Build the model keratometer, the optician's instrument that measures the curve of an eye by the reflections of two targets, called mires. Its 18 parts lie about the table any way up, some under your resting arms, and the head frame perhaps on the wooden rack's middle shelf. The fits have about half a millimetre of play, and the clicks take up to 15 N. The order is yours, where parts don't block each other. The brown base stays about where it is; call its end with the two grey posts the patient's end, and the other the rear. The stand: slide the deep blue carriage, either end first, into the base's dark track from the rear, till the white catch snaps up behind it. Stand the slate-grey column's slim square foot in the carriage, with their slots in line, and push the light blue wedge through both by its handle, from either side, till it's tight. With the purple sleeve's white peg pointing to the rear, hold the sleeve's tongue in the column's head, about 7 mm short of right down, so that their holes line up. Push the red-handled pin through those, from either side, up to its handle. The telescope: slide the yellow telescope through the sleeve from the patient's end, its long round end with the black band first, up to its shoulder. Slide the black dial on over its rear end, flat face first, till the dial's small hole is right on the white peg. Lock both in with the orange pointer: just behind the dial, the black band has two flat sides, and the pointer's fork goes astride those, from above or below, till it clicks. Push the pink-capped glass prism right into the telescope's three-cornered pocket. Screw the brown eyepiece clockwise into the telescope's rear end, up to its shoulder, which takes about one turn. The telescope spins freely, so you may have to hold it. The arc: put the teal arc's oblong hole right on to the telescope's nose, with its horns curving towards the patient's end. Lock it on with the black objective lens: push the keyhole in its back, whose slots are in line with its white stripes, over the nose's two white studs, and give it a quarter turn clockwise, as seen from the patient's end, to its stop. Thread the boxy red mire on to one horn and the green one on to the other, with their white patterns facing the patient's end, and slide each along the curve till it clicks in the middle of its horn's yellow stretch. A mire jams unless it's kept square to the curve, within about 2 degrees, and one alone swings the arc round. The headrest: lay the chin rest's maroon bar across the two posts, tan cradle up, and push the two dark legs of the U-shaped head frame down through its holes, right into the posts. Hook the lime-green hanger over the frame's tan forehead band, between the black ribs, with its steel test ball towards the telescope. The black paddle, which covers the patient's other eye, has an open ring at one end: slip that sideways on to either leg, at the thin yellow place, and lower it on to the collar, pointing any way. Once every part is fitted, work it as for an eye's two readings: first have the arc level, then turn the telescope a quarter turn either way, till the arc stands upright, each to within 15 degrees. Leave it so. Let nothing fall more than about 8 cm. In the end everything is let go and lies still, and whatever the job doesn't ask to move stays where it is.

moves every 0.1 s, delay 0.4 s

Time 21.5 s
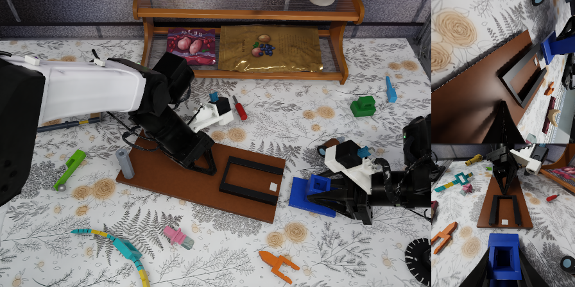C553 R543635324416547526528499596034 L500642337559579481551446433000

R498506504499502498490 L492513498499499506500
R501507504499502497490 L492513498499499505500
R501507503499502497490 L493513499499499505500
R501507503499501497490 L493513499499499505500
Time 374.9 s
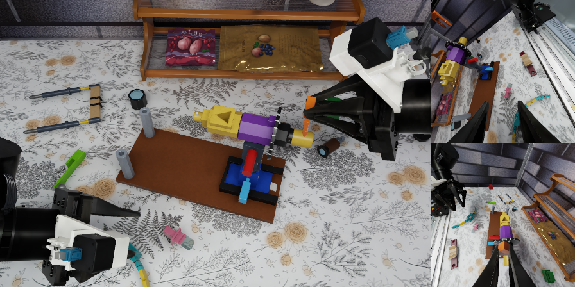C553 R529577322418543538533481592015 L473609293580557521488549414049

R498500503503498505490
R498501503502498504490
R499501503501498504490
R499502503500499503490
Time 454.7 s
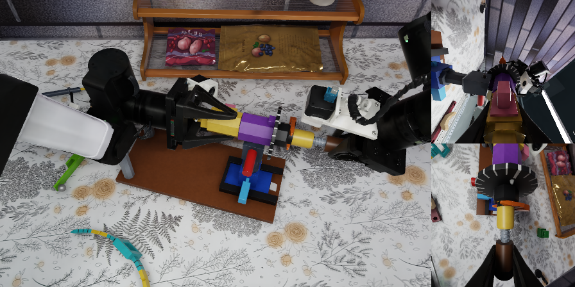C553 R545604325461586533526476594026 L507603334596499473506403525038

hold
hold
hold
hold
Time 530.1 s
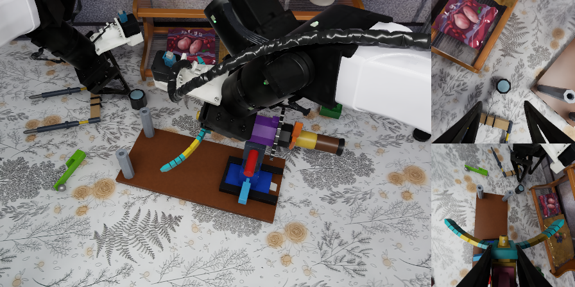C553 R497600338458582540527470591038 L452626383546586523544501410070

L500512500
L499505500
hold
hold
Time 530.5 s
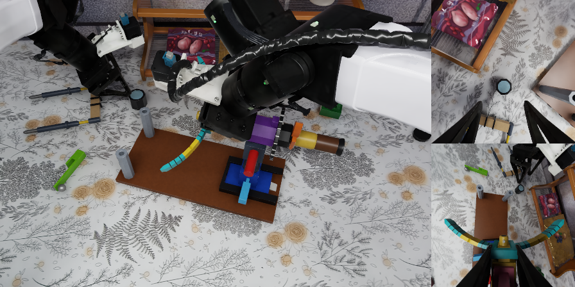C553 R497600338458582540527470591038 L452628383545586522544500410070

hold
hold
L504507503
L508515507501499500500
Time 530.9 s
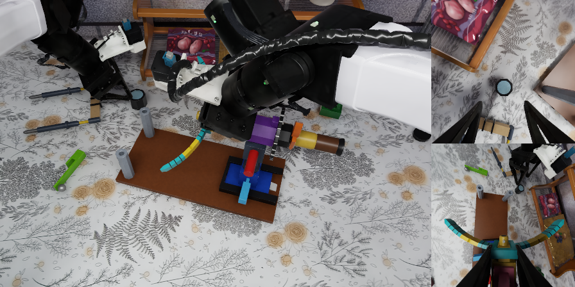C553 R497600338458582540527470591038 L452631383544587521544499410070

L511521508
L512524506
L509517505
L506512505500499499500
L505509506
L505509505
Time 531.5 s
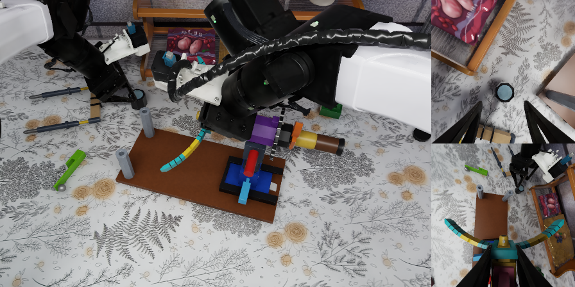C553 R497600338458582540527470591038 L454633384544587522545500411070

L505509503
L506508502
L505509502
L505510501499501500500
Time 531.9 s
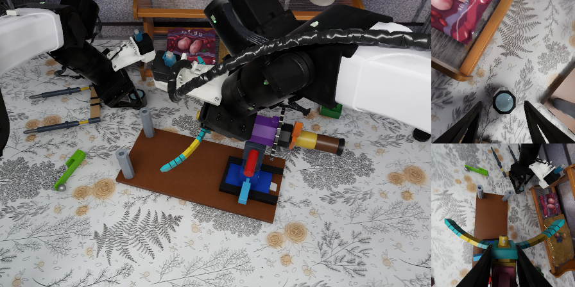C553 R497600338458582540527470591038 L456639385544587521546499411070

L504509501
L503506501
L502501502
L502497503
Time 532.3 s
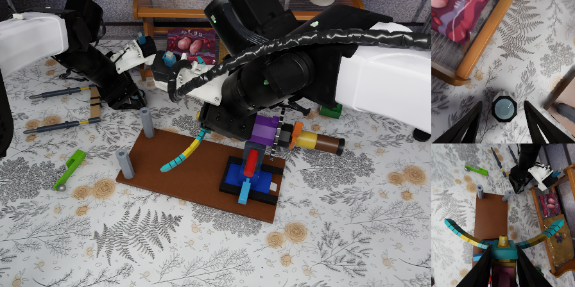C553 R497600338458582540527470591038 L458641386545587522546499411070

L501497503
L501497503
L501497503
L501497503
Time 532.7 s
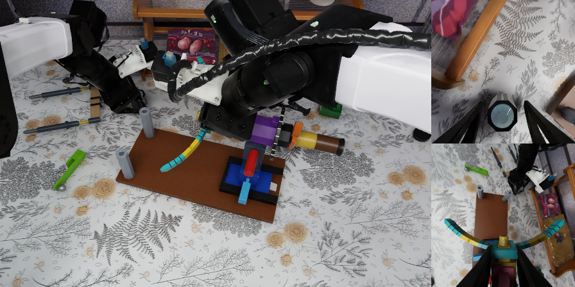C553 R497600338458582540527470591038 L458644385545587520545497411070

L501498502
L501499500500500500460
L500500499500500500460
L500501498500500500460
L500501499500500500465
L499501499500500500466
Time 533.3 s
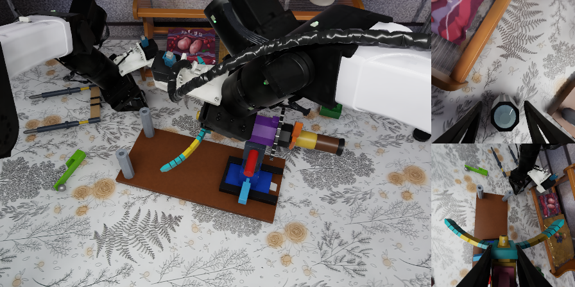C553 R497600338458582540527470591038 L458643386545587521545498411061

L499501498500500500466
hold
hold
hold
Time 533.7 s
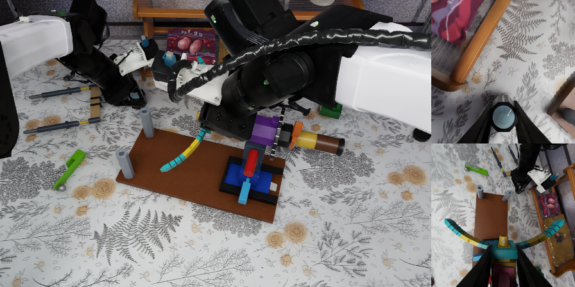C553 R497600338458582540527470591038 L459643386545587521545498411035

hold
hold
hold
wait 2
L500490499
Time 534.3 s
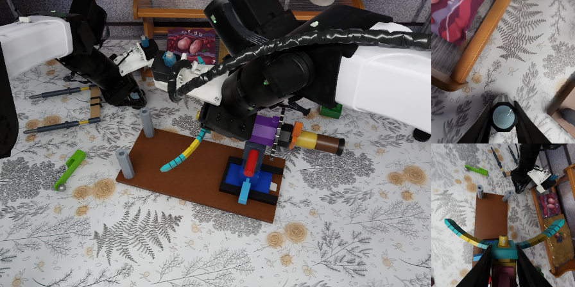C553 R497600338458582540527470591038 L459643386545587521545499411035

L500480499
L500464498498498499490
L501449499498496498490
L503443499496490495490
L505444496493485492490
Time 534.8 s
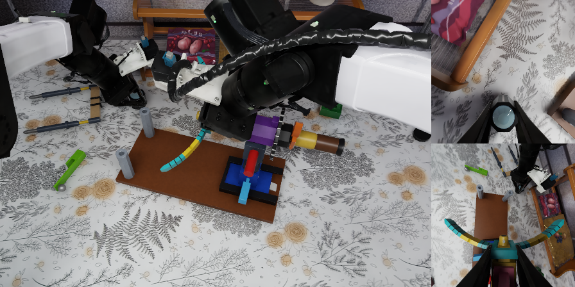C553 R497600338458582540527470591038 L459643386545587522545499411035

L506449490490481490490
L508450487488480488490
L510451487488479486490
L511451488488479485490
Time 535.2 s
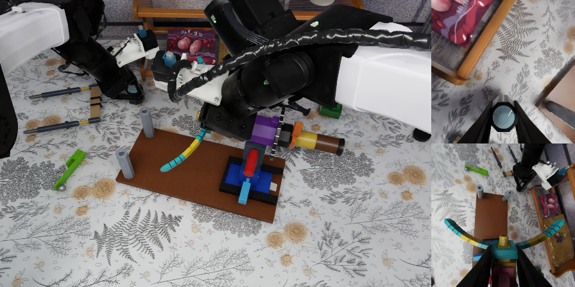C553 R497600338458582540527470591038 L458636385544588518549493413035

L512453488488479485490
L512456486487480485490
L512459484486480486490
L512462482485480486490
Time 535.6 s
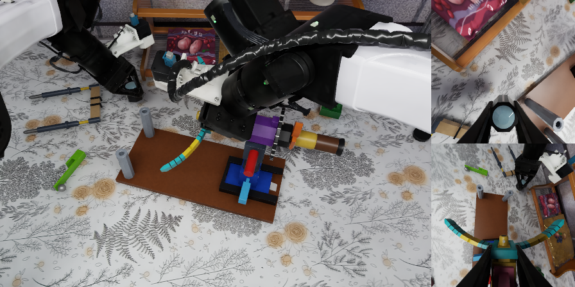C553 R497600338458582540527470591038 L459630380547587513564477427035

L512464481484481486490
L512464482484481486490
L512465482484481486490
L512465481483481486490
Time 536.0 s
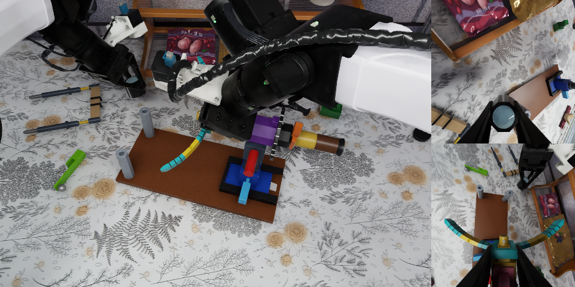C553 R497600338458582540527470591038 L462623376554584511574460445035

L512465481483482486490
L513465482483482487490
L513467482482483487490
L512468482481483487490
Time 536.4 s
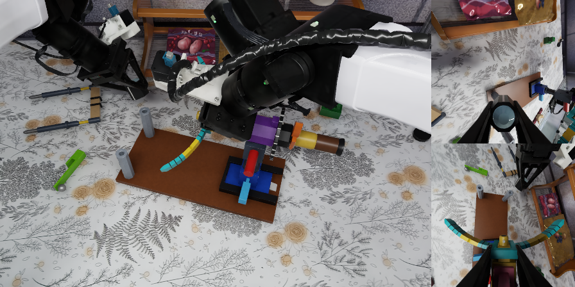C553 R497600338458582540527470591038 L464619370559580507578445469035

L512468482481483487490
L512469481481483488490
L513469481481483488490
L512469482480483488490
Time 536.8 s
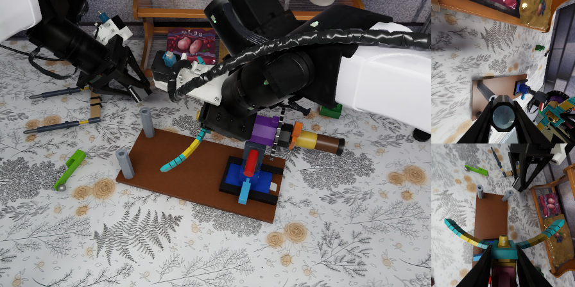C553 R497600338458582540527470591038 L466615366565576504576436491035

L513470483480484488490
L514471484480485489490
L514472484480485489490
L515472483480485490490
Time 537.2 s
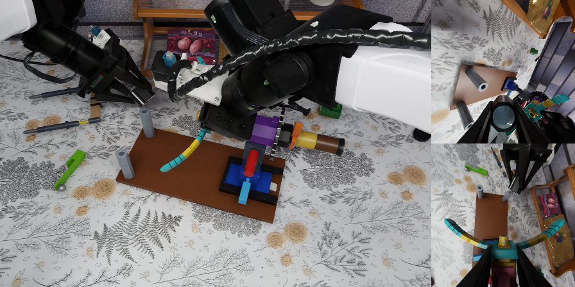C553 R497600338458582540527470591038 L468613360570571500570431518035

L515473484480485490490
L515473485480486490490
L515475487480486490490
L514476487480487491490
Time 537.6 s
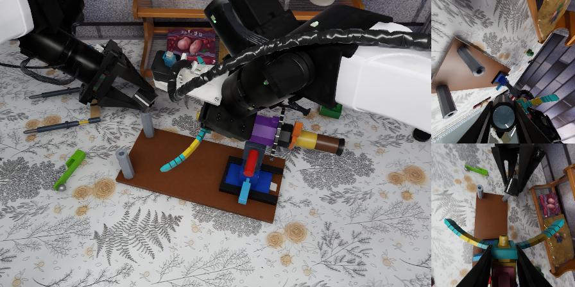C553 R497600338458582540527470591038 L471610355576565496559435548035

L514477488481487492490
L515477489482488492490
L515478490484489493490
L515478491485490493490
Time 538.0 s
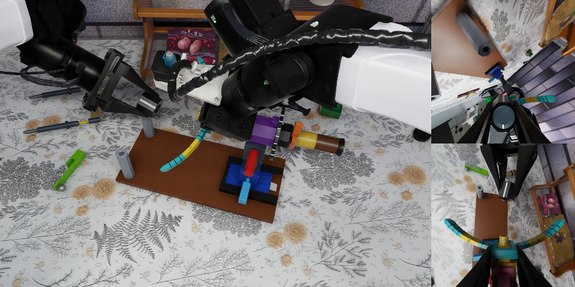C553 R497600338458582540527470591038 L473609350579560493549444567035

L515480493488492494490
L515480494489493494490
L516481495493495495490
L517481495495496495490
